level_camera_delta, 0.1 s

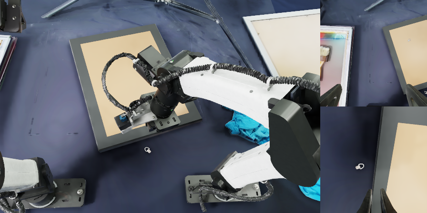R 27 643 281, -23 97 -11, -45 -1 89, 14. L -291 402 387, -2 87 49, 100 0 5, 94. Camera 721, 7 88 47, 100 -8 0

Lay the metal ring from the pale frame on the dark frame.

R500501496500524499519 L500500500
